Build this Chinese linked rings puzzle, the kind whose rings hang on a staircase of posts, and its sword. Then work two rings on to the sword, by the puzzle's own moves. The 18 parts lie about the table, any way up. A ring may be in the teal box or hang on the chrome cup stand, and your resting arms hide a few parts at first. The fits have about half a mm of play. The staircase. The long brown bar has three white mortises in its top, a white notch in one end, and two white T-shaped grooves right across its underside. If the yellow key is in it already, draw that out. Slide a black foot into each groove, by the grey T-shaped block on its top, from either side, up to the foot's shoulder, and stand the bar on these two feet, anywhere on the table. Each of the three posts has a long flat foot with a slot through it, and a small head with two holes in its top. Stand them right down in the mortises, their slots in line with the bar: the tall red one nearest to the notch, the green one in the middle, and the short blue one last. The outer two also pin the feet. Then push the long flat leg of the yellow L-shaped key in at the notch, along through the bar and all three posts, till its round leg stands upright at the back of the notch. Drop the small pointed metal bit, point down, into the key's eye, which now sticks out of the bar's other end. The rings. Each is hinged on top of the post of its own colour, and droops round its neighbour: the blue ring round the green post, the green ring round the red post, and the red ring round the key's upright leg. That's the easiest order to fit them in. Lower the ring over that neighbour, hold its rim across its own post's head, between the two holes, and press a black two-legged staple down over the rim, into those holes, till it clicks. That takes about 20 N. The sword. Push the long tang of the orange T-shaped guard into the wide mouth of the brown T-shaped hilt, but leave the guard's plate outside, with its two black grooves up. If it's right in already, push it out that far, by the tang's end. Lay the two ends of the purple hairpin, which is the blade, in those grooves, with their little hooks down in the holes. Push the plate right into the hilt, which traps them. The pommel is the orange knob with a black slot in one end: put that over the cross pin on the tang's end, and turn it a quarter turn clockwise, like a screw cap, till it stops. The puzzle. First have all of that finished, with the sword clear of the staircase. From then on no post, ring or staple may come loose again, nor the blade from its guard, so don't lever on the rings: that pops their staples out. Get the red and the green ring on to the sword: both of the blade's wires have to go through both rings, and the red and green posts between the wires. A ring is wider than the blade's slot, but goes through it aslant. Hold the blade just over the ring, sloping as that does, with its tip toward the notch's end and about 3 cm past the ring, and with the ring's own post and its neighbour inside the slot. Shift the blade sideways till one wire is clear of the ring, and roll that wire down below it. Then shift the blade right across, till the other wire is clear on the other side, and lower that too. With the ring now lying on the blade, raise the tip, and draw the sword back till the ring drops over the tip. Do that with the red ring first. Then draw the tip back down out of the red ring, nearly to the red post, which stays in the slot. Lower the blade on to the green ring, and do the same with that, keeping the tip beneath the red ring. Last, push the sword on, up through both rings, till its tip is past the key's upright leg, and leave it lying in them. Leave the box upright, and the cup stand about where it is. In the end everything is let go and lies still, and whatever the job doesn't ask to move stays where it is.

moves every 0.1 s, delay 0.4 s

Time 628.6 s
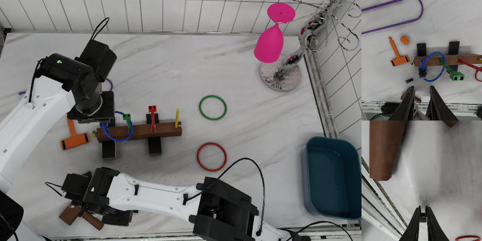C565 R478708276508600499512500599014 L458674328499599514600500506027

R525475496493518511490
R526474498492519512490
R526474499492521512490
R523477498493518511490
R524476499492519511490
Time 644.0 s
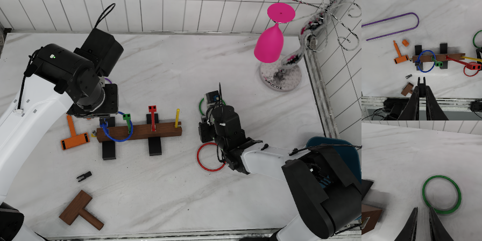C565 R535706346477563574596501529021 L462660326499598521600500505012

R498485508508502503500
R499487507507502502500
R499490505505502502500
R499494503503501501500
R500496501
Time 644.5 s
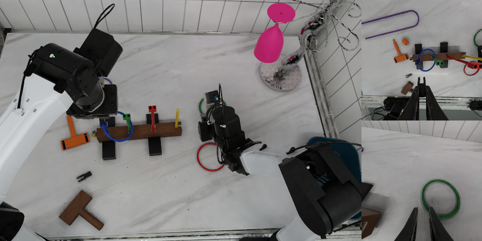C565 R534704348477559577596500529021 L462660325499598519600500505012

hold
hold
hold
hold
R498507505
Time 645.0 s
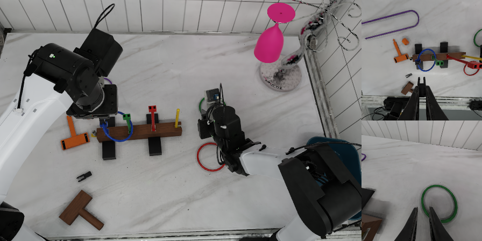C565 R534702350477554581596499528021 L462660325499598519600500505012

R497513510
R496517513
R496516515
R495506517503500502500
R494500517504500503500
R494499516504499503500
R495500515503499502500
R496501515503499502500
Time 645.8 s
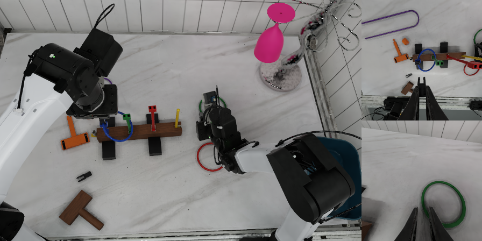C565 R533708351478557579596499528021 L462660325499598519600500505012

R497502515
R498501512
R499500510
R499499508
R499499507
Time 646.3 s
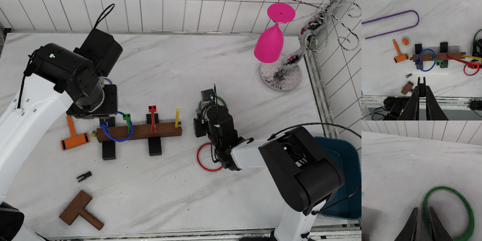C565 R532709354477554581596499528021 L462660325499598519600500505012

R499500506
R499501506
R499501505
R499500503
hold
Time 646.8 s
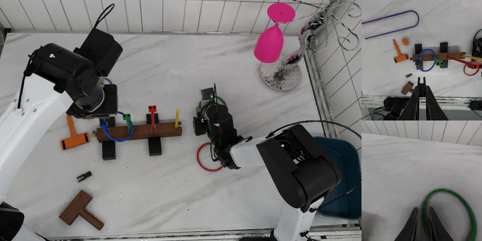C565 R531709356477553582596500527021 L462660325499598520600500505012

hold
hold
R501503500
R501506500499501499500
R501508500
